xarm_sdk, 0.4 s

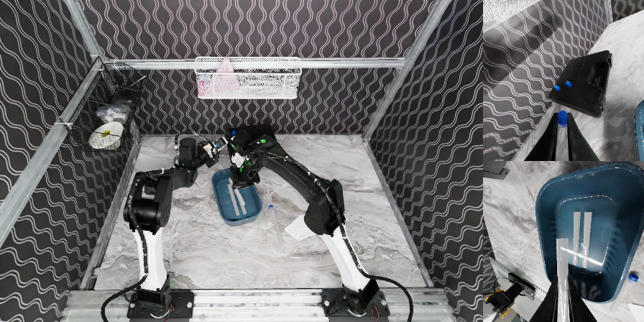R 363 70 127, -2 39 -92, 23 -90 -38, 13. L 555 140 139, 76 -59 -25, -62 -57 -54, 14. Camera -120 54 886, 62 0 -78, -1 -100 0
right.set_servo_cartesian([362.9, 69.8, 127.5, -157.4, -4.2, 12.5])
right.set_gripper_position(115)
left.set_servo_cartesian([554.7, 139.6, 139.4, -115.0, -53.7, -107.3])
left.set_gripper_position(129)

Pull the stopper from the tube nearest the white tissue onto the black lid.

right.set_servo_cartesian([390.4, 52.3, 104.2, -177.2, -14.6, 14.7])
right.set_gripper_position(0)
left.set_servo_cartesian([597.6, 105.9, 119.0, -148.2, -65.5, -76.6])
left.set_gripper_position(98)
